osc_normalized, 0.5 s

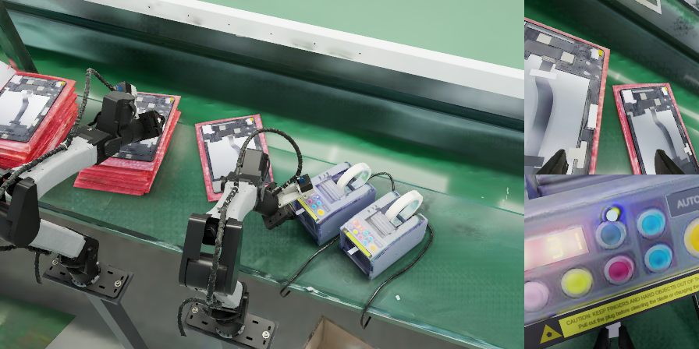R 280 -249 94, 36 -52 -77, -80 -59 2, 9. L 372 166 185, 81 0 -59, 28 -89 37, 65. Camera -379 -421 1203, 55 21 -81, 33 -94 -1

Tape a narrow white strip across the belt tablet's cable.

[-0.071, 0.021, -0.021, 0.041, 0.078, 0.017, 0.88, 0.000, 0.000, 0.000, 0.000, 0.000, 0.000, -0.41]
